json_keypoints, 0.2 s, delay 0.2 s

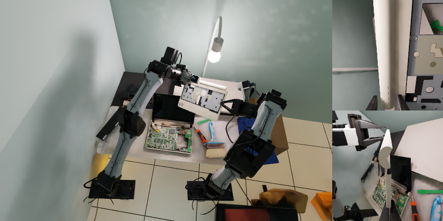R 332 -278 242, 53 74 -42, 33 -63 -70, 3. L 498 -139 216, 29 -71 -65, -73 27 -62, 28. Camera -121 -34 931, 51 2 -86, 2 -100 -1
{"right": {"points": [268.4, -366.2, 292.2, 328.2, -270.4, 250.1, 335.8, -285.0, 234.0]}, "left": {"points": [463.1, -54.6, 293.5, 480.1, -132.8, 200.9, 515.4, -145.9, 230.9]}}

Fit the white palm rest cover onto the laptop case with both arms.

{"right": {"points": [268.3, -365.5, 292.4, 327.8, -271.2, 247.0, 334.3, -284.1, 233.1]}, "left": {"points": [463.5, -55.0, 291.4, 479.9, -133.8, 199.4, 514.7, -146.6, 228.7]}}
